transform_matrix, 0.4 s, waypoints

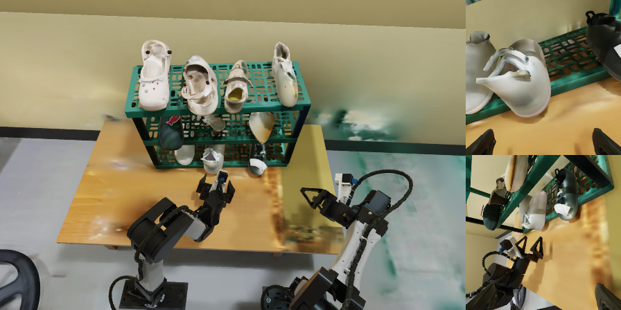R 280 -257 228, 67 63 -39, 9 -60 -80, 93. L 396 51 83, 95 -4 -29, -12 -96 -26, 93. Camera -89 -14 998, 55 1 -83, 4 -100 2
right matrix: 0.737 0.095 0.669 0.280 -0.496 -0.597 0.630 -0.257 0.459 -0.796 -0.393 0.228; gripper: 0.093
left matrix: 0.273 -0.117 0.955 0.396 -0.285 -0.958 -0.036 0.051 0.919 -0.263 -0.295 0.083; gripper: 0.093

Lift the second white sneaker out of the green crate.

right matrix: 0.737 0.094 0.669 0.280 -0.495 -0.598 0.630 -0.257 0.459 -0.796 -0.394 0.228
left matrix: 0.319 -0.071 0.945 0.408 -0.031 -0.997 -0.065 0.082 0.947 -0.009 -0.321 0.077
